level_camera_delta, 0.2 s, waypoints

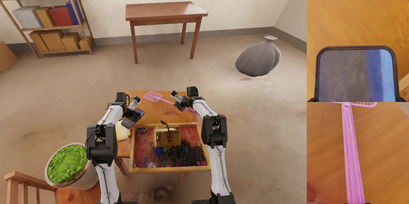R 159 760 677, -48 70 53, 59 -19 78, 17. L -134 730 553, 33 84 44, 81 -1 -59, 79. Camera 827, -1 73 68, 100 1 0

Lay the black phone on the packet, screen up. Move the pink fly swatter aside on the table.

R524513506503506500483 L466498500510471499481
